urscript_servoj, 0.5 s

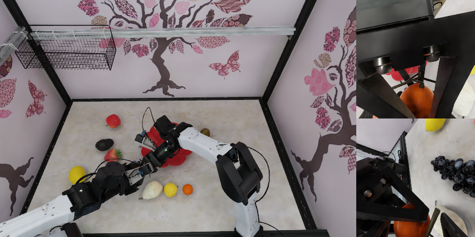R joints 40 112 88 -49 -56 -11, 228 70 156, -42 74 -53, 66 -15 -74, 69. L joints -50 56 32 -9 -9 28, 227 77 156, 66 -52 -55, -76 -45 -48, 37. Camera -124 -58 889, 64 -1 -77, -2 -100 0
servoj([0.6952, 1.9605, 1.5321, -0.8481, -0.9859, -0.1833]) # right
rq_move(66) # right
servoj([-0.8685, 0.9809, 0.5565, -0.1635, -0.1579, 0.4913]) # left
rq_move(156) # left

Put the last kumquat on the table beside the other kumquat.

servoj([0.6895, 1.9652, 1.5404, -0.8363, -0.9569, -0.1772]) # right
rq_move(213) # right
servoj([-0.8646, 0.9817, 0.5569, -0.1634, -0.1507, 0.4892]) # left
rq_move(220) # left
